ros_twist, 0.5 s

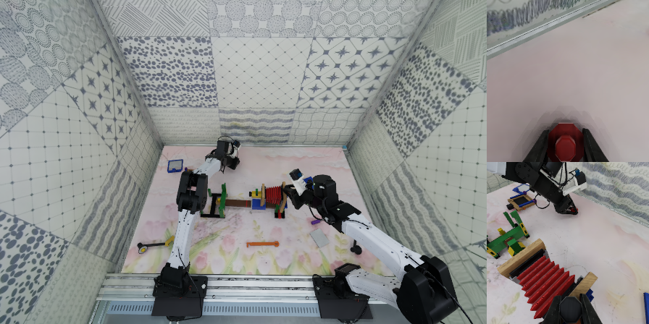R 327 -113 197, 64 58 -51, 67 -74 0, 17. L 619 116 17, 57 -40 -72, -54 -84 4, 32. Camera -95 65 906, 62 1 -78, 1 -100 0

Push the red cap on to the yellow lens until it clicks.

right_twist: {linear: {x: 0.000, y: 0.000, z: 0.000}, angular: {x: 0.00, y: 0.00, z: 0.00}}
right_gripper: {position: 0.000}
left_twist: {linear: {x: -0.062, y: -0.067, z: 0.246}, angular: {x: -1.05, y: 0.03, z: 0.56}}
left_gripper: {position: 0.000}
